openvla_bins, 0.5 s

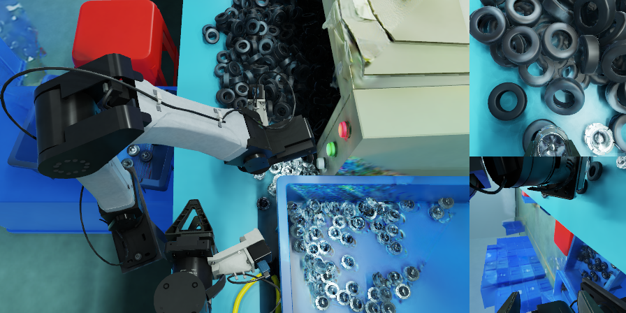R -62 94 574, -2 -74 67, 8 67 74, 47. L 42 -42 774, 3 -23 97, 100 1 -3, 22. Camera 744, 0 -38 -92

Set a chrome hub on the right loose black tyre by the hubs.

128 128 128 128 128 128 133 128 128 128 128 128 127 31
